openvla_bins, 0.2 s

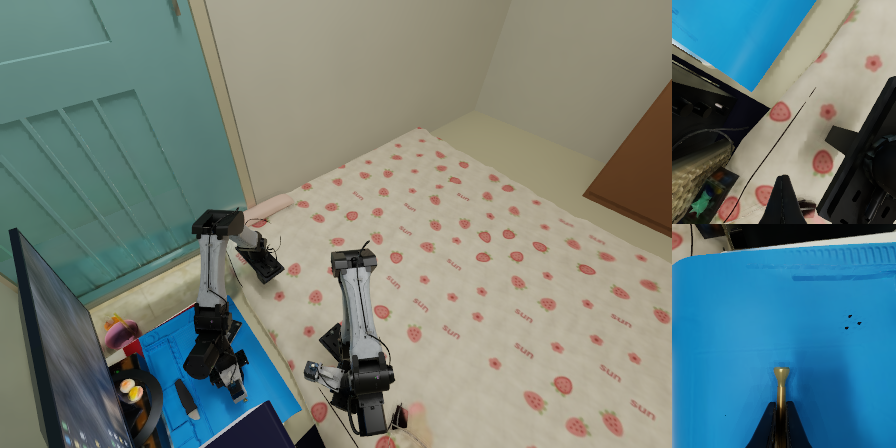R -267 461 899, 30 90 32, -84 41 -36, 9. L -3 428 829, -40 52 76, 30 -71 64, 0. Camera 997, 0 -67 -74

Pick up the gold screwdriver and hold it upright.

128 130 130 128 128 128 0 128 128 128 128 128 128 0
